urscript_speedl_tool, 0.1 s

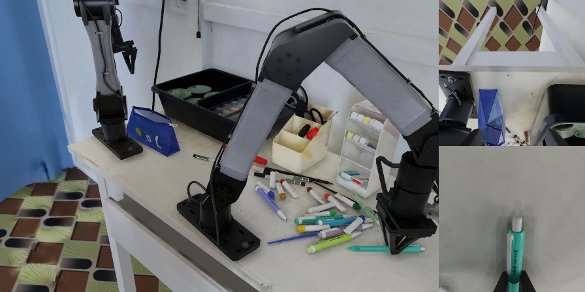R 332 516 518, 0 100 -1, 3 -1 -100, 10. L -306 383 1141, 22 95 -23, 70 1 71, 60. Camera 530, 0 50 87, 100 0 0

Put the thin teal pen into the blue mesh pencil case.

speedl(in_tool([-0.129, -0.113, -0.175, -0.02, 0.27, 0.06]), a=5) # right
rq_move(255) # right
speedl(in_tool([0.000, 0.000, 0.000, 0.00, 0.00, 0.00]), a=5) # left
rq_move(88) # left
